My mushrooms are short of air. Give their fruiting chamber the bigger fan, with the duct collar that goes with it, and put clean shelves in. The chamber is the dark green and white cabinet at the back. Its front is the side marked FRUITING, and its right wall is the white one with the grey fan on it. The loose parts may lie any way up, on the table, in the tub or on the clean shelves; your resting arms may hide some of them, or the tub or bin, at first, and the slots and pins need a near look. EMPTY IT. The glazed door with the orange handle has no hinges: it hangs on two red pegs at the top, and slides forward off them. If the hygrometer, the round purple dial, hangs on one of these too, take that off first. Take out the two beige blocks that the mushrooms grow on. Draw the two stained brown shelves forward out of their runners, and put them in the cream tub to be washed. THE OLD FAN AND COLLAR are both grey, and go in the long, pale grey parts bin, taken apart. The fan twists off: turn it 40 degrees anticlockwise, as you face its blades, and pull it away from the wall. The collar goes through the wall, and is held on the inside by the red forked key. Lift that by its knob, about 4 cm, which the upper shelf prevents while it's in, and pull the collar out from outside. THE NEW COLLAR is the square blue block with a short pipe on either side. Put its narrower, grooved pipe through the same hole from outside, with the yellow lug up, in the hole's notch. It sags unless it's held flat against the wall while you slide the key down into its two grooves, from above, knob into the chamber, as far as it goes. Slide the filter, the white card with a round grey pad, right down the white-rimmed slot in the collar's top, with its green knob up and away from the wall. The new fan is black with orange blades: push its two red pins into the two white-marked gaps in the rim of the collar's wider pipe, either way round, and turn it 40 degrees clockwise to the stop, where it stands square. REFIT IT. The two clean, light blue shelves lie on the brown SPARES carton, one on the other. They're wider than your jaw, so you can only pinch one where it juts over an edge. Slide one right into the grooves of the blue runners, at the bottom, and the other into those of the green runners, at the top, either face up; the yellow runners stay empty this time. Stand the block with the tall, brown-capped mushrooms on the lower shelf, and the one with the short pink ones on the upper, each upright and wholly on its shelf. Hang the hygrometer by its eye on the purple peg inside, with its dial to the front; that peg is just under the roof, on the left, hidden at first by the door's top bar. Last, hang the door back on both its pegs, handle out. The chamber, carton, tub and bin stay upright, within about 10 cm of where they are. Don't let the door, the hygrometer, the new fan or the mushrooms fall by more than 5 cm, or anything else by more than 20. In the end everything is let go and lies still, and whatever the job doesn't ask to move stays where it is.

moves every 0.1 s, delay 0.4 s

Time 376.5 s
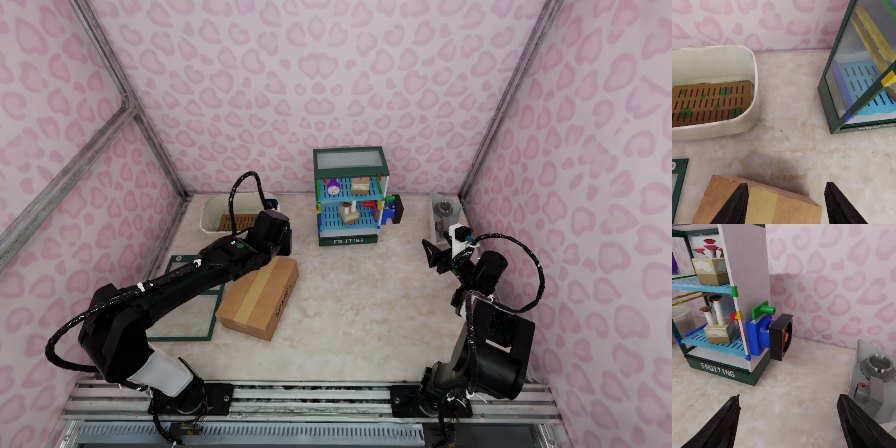C551 R572677380460508591592501540071 L456678381503564577600499497056

L470506482489502501500
L471505481489503501495
L469504481488504501495
L461503482487503501500
L459505481486503501500
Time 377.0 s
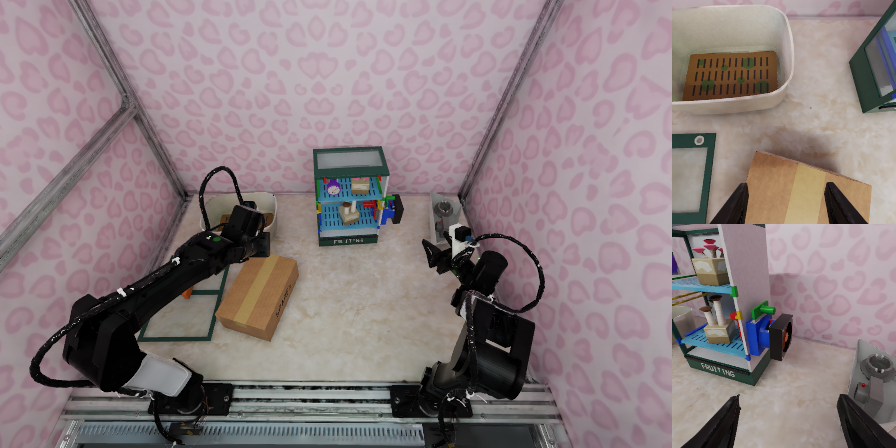C551 R572677380460508591592501540071 L441683378501576566600499500056

L463506480485504501500
L465507481485504500500
L475503485489505500500
L475507485487505500495
L473511484485505501495
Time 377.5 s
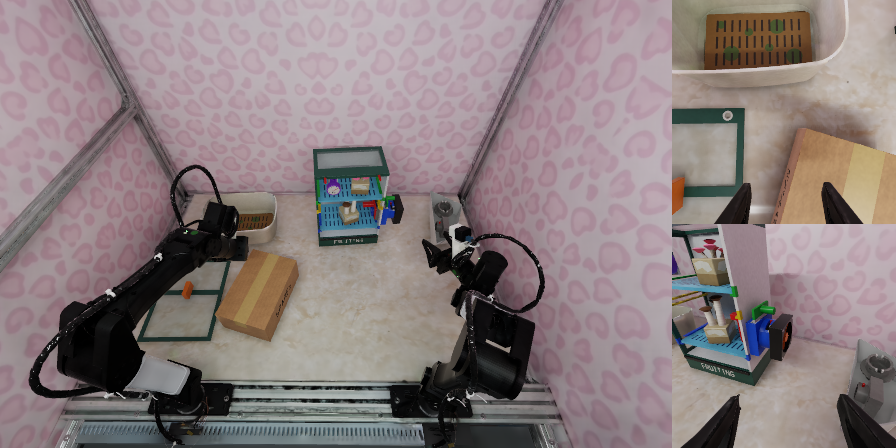C551 R572677380460508591592501540071 L426688374500586551600499501051

L466513484483503501500
L473510485486503501500
L473508484486504500500
L471507483486504500500
L465508482485503500500
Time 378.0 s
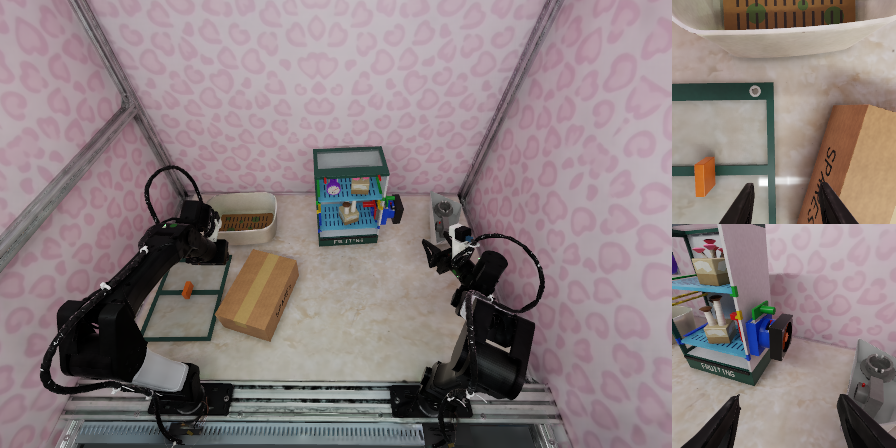C551 R572677380460508591592501540071 L412693370500593537600500501047

L474506483487504500500
L475506481486504499500
L474505482486504499500
L470506482486503499500
L473506481486503500500
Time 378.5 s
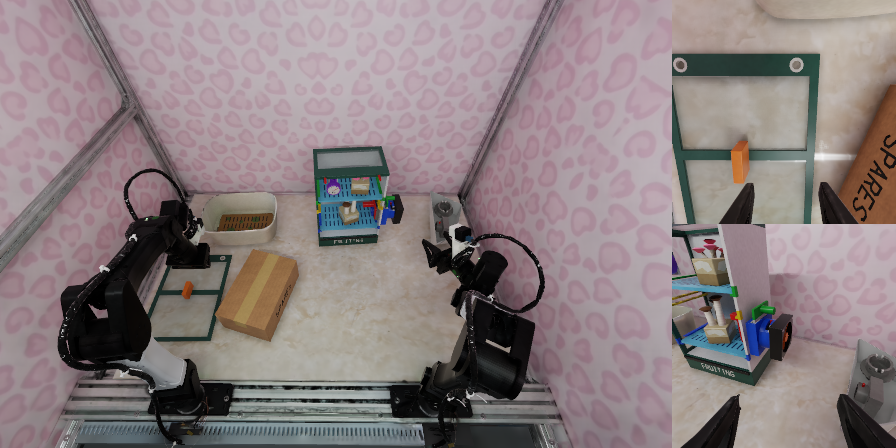C551 R572677380460508591592501540071 L397698367498598521600501502047

L484509483489504500500
L492510486492504500500
L497511489493503500500
L498512489494502500500
L498513489494501500500
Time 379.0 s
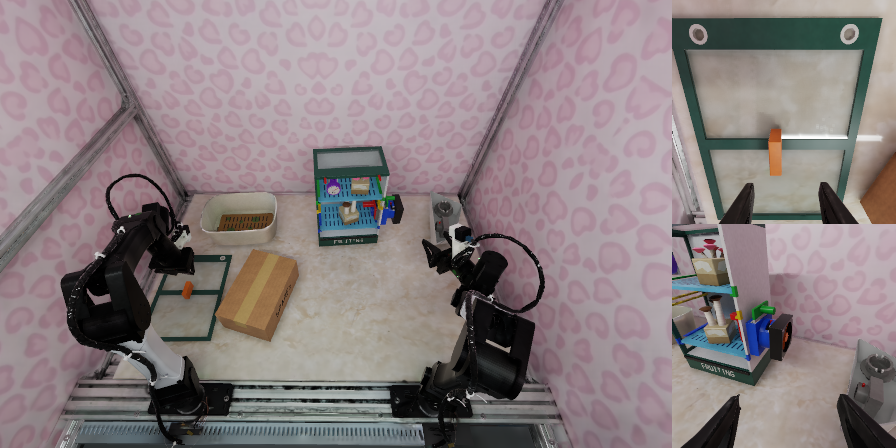C551 R572677380460508591592501540071 L385703363500600507600500502047

L497512489495501500500
L497510491495500501500
L497510491495500501500
L498510491495500500500
L499507490495500500500
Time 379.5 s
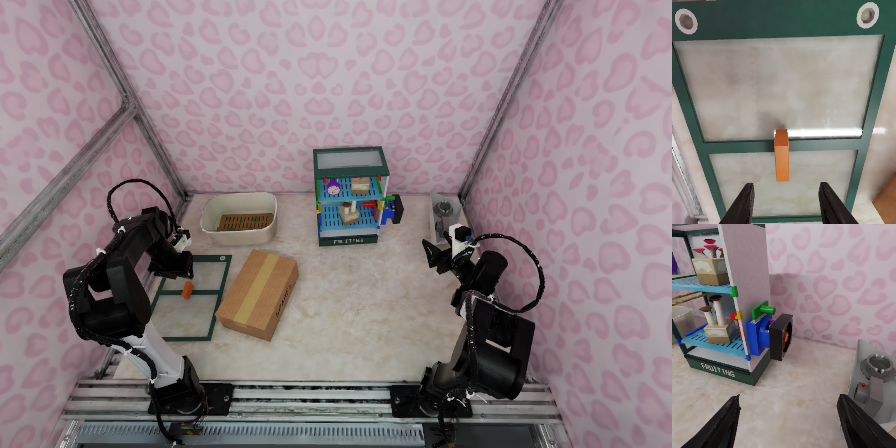C551 R572677380460508591592501540071 L384707362500600504600500499047

L499505490495501500500
L500502491496501500500
L500502490496501500500
L500502490495500500500
L500502489495500500500
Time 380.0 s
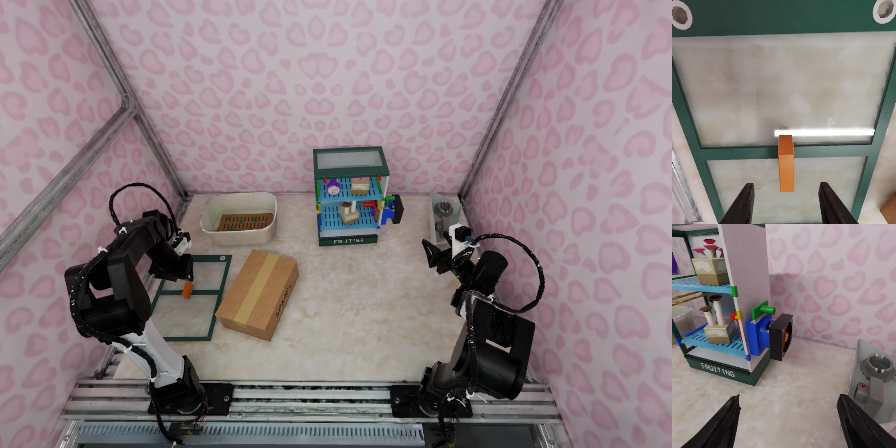C551 R572677380460508591592501540071 L383709362500600503600500499047

L501501491496500500500
L501501492496500500500
L501501494
L501500496
L501500498
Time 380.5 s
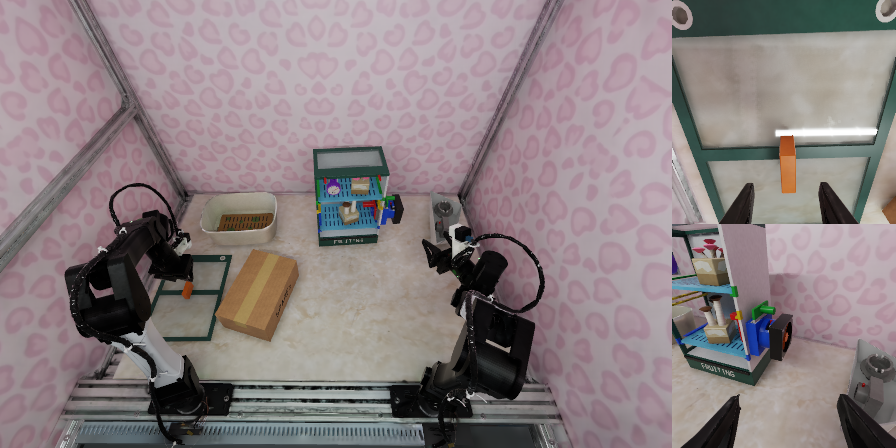C551 R572677380460508591592501540071 L383710362500600503600500499047

hold
hold
hold
hold
L500509500
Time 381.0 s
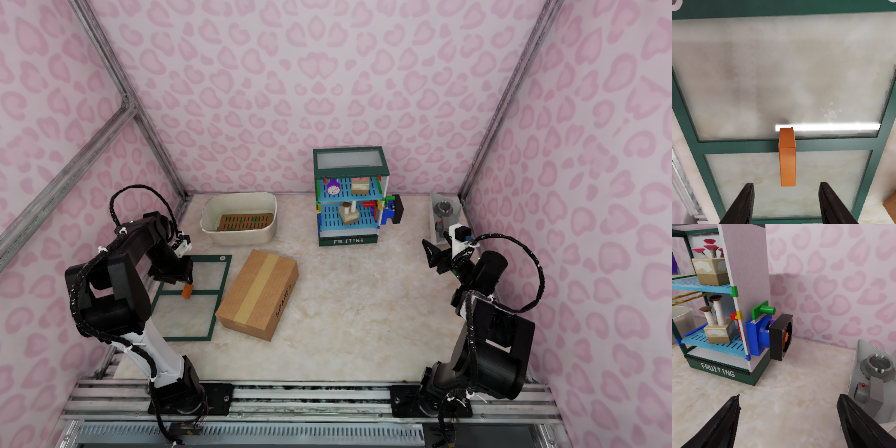C551 R572677380460508591592501540071 L383710360500600499600500499047

L500519499501499500500
L500528498
L499530500
L498523505503498501500
L496516509504498502500
L496507510505498502500
L497503508504498501500
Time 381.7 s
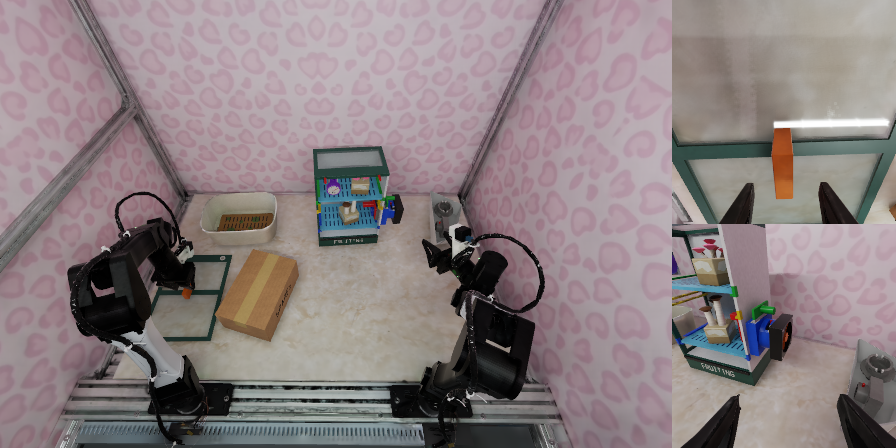C551 R572677380460508591592501540071 L384716357501600496600499499047

L498501505503498501500
L498501504
L498501503
L499501503
L499500502501499500460
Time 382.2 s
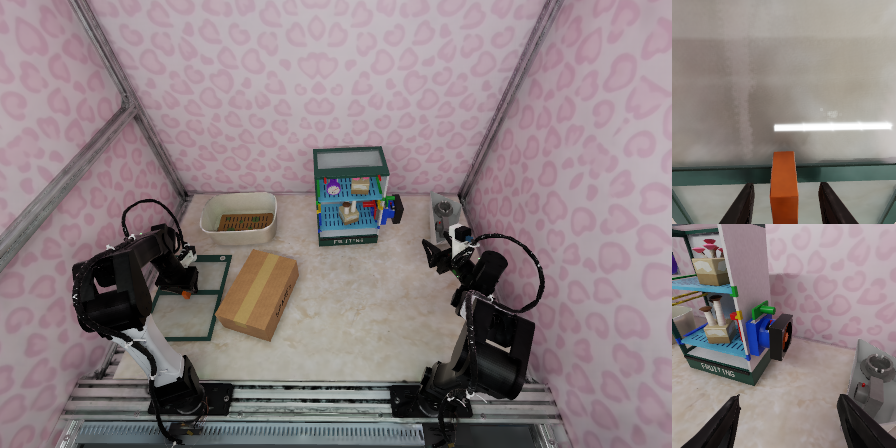C551 R572677380460508591592501540071 L383721358500600498600500499047

L499500502501499500460
L499500501501500500475
L499500501501500500487
L499500501501501500487
L499500501500500500487
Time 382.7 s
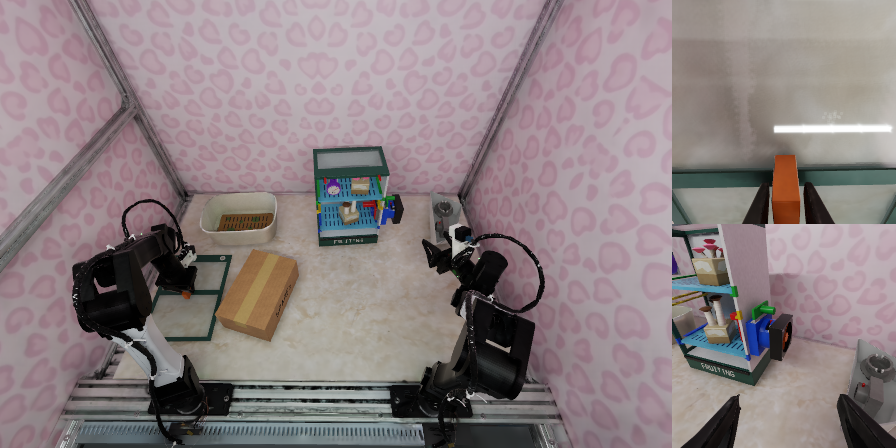C551 R572677380460508591592501540071 L383721358500600499600500500020

L499487502501500501490
L499475502
L499468502
L499461502
L500467501
L500474499
L501481499
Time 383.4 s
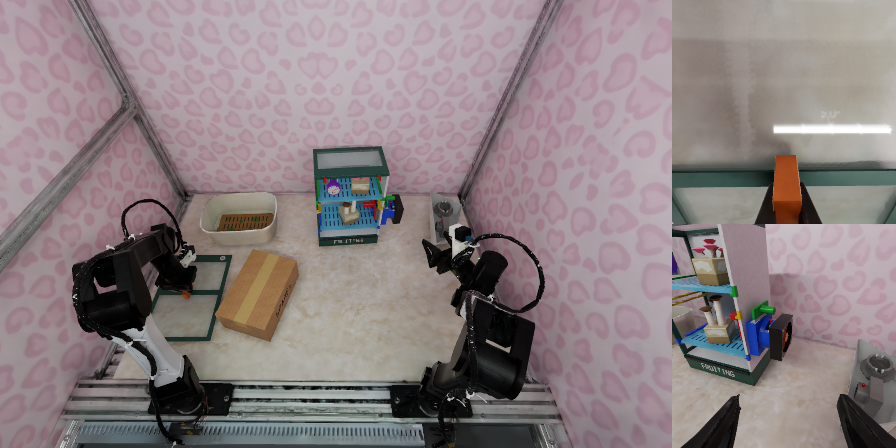C551 R572677380460508591592501540071 L383720358500600498600500501014

L500483500
L500483502
L499483503
L499485503
L499490503
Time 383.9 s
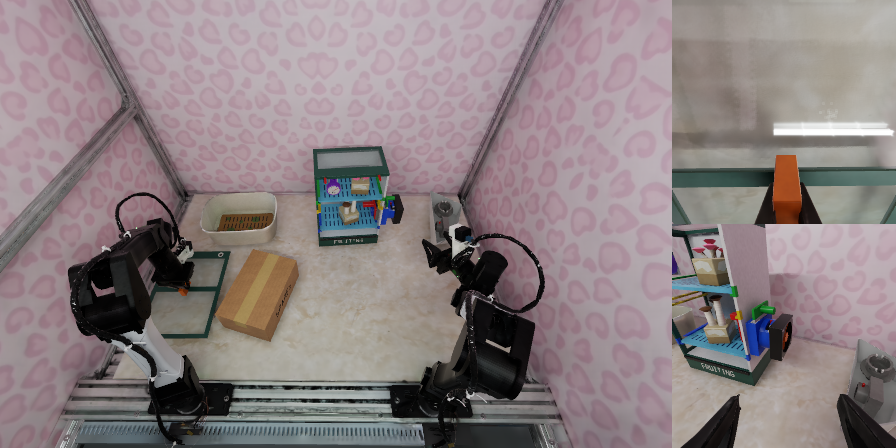C551 R572677380460508591592501540071 L383716358500600498600500501014

L500496501
hold
hold
hold
hold
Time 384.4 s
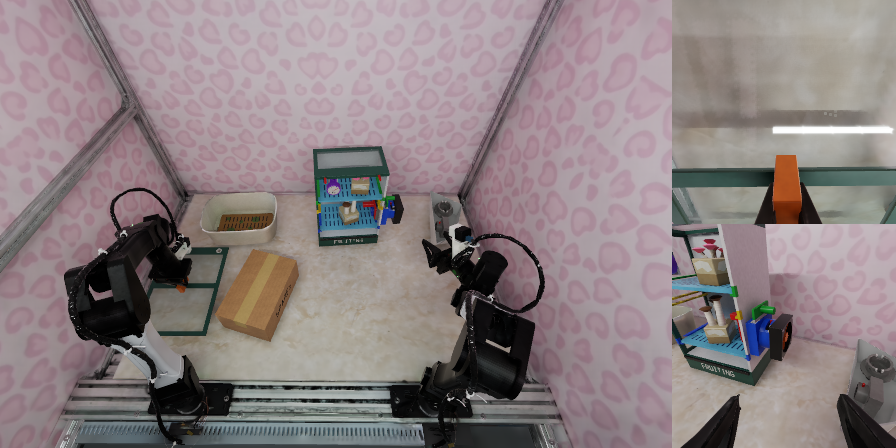C551 R572677380460508591592501540071 L383711359499600501600501501014

L503479498504501499490
L506456495509500499490
L511436496514501499490
L516426499517502499490
L526431503518502499490
L533441506517502498490
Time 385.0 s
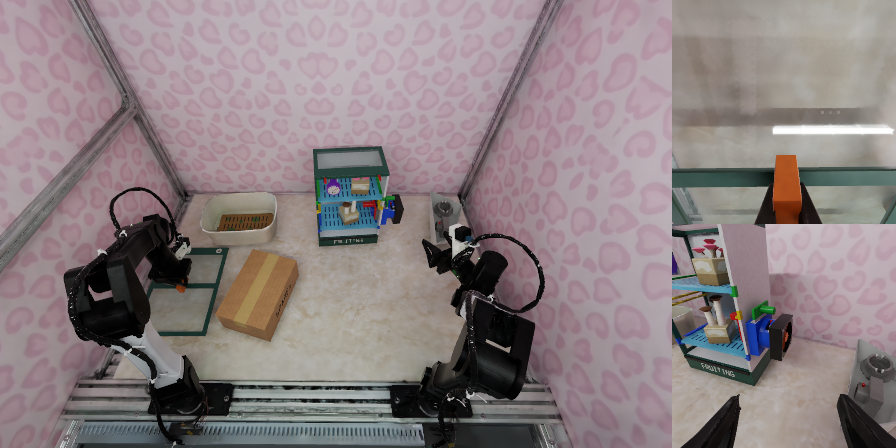C551 R572677380460508591592501540071 L383709358499600501600501501014

L543449511519501498490
L548451518522499498490
L547460520522498498490
L543468521521496498490
L535474523520495498490
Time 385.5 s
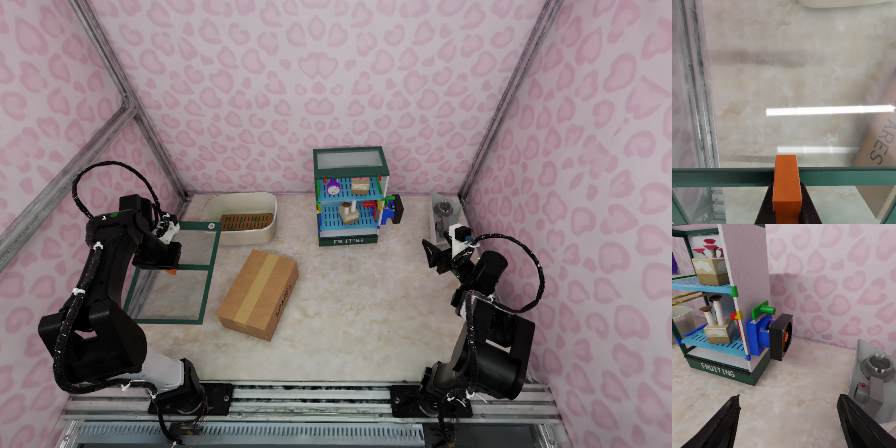C551 R572677380460508591592501540071 L389681358496597524600504500014

L534477526521495499490
L534478527522495500490
L536478528523495500490
L524481526519494499490
L524481527520493499490
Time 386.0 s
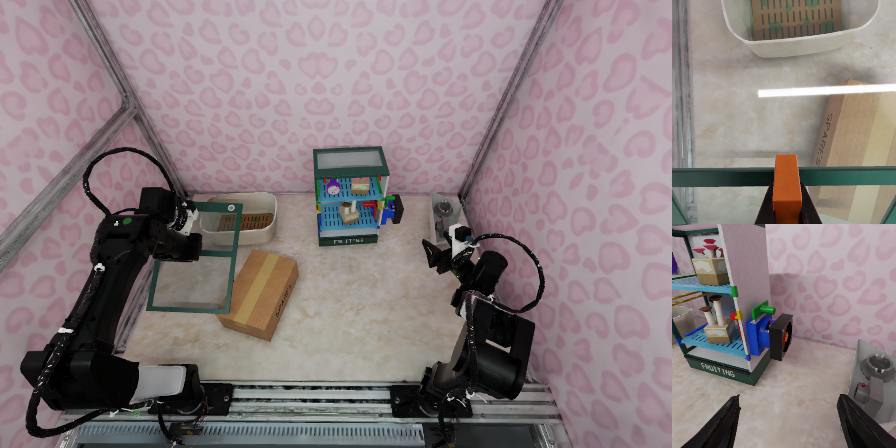C551 R572677380460508591592501540071 L408668360499590544600503497014

L529480528521494499490
L537479528524494499490
L529480526521495498490
L527483528521494498490
L529485530520493499490
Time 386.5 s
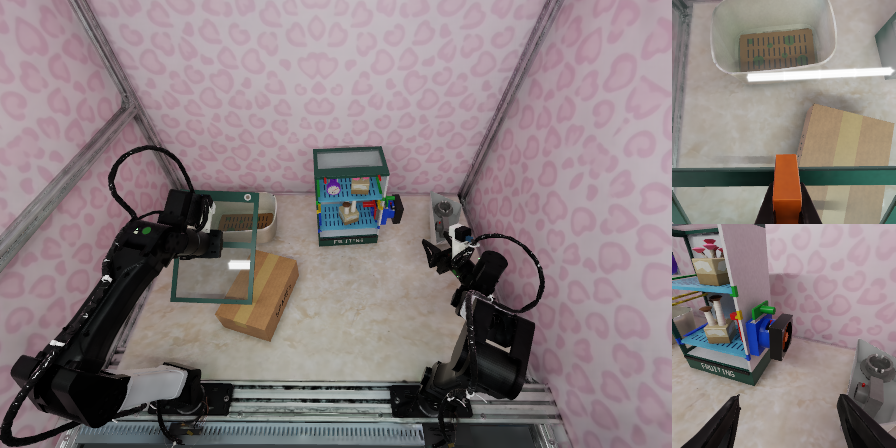C551 R572677380460508591592501540071 L422664363498582557600504498014

L538488532521494500490
L535491530518495499490
L534490530519494498490
L536487528521494498490
L542484528524494498490
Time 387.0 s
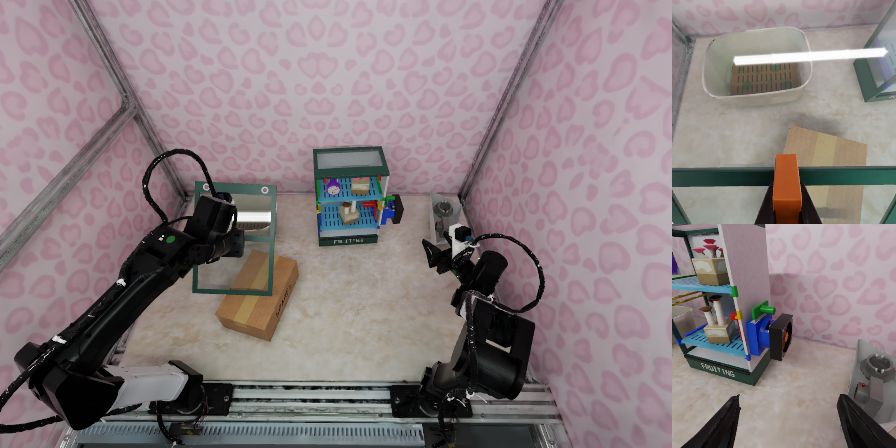C551 R572677380460508591592501540071 L435661366497573569600506498014

L534486524520495497490
L532484525520494496490
L534480525522493495490
L541478526524493495490
L537479522521495494490
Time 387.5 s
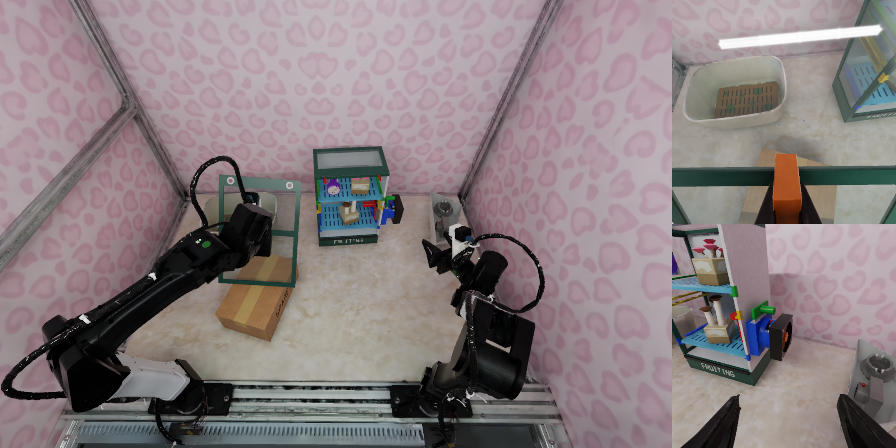C551 R572677380460508591592501540071 L450660370497562578600508497014

L536479522521495494490
L537477522522494493490
L543478523523494493490
L549481522523495494490
L550480521523496493490
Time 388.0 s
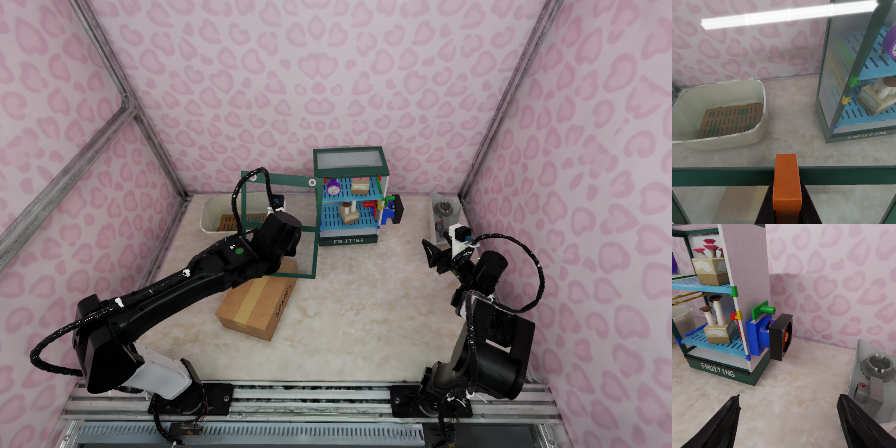C551 R572677380460508591592501540071 L464660374497550586600510498014

L545478520523495493490
L543480519523495492490
L543482518522495492490
L541485516520495491490
L541490515519495491490
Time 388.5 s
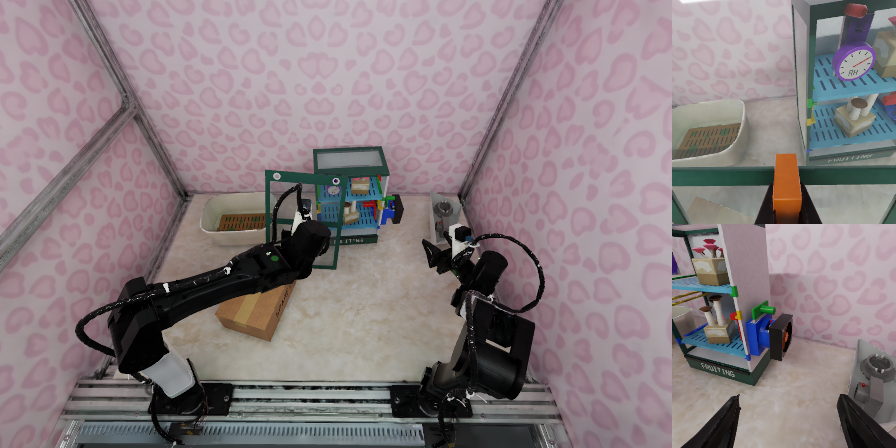C551 R572677380460508591592501540071 L480662379496537593599510500014

L540494514518495491490
L539497513517496491490
L536503511516496491490
L531505508515497491490
L525502506513497490490
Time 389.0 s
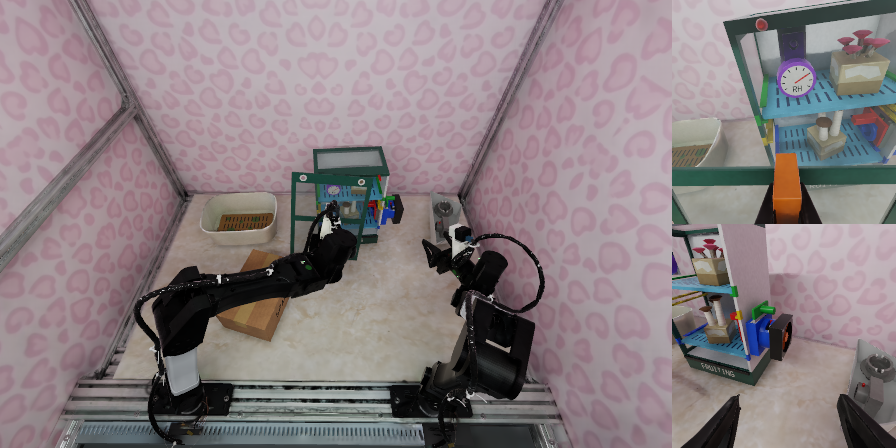C551 R572677380460508591592501540071 L496666384496522598599510502014

L518500507512497490490
L513496508512497490490
L510495508511497490490
L507494505509497491490
L505491506508498491490
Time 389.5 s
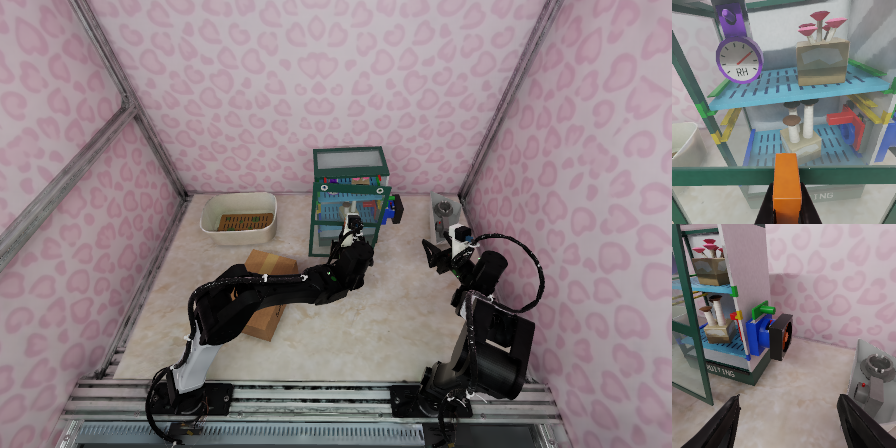C551 R572677380460508591592501540071 L509675388495512599599510504014

L503488508507498491490
L503487509507499491490
L502489510506499492490
L501492512506499493490
L500494513505499494490
